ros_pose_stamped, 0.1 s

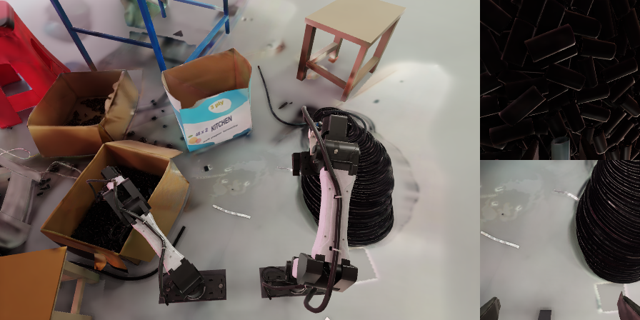R 274 -219 494, 47 -1 -88, -2 -100 0, 92. L 441 539 39, 26 22 -94, 94 15 30, 31. Camera -149 1 1165, 56 -1 -83, -5 -100 -2
right_pose: {position: {x: 0.2736, y: -0.2186, z: 0.4938}, orientation: {x: 0.970, y: -0.010, z: 0.243, w: 0.003}}
right_gripper: {position: 0.0918}
left_pose: {position: {x: 0.4411, y: 0.5393, z: 0.0386}, orientation: {x: 0.630, y: 0.757, z: 0.171, w: 0.032}}
left_gripper: {position: 0.0306}

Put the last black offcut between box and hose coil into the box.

right_pose: {position: {x: 0.2736, y: -0.2186, z: 0.4939}, orientation: {x: 0.970, y: -0.010, z: 0.244, w: 0.003}}
left_pose: {position: {x: 0.4440, y: 0.5390, z: 0.0425}, orientation: {x: 0.631, y: 0.755, z: 0.173, w: 0.036}}
left_gripper: {position: 0.0310}
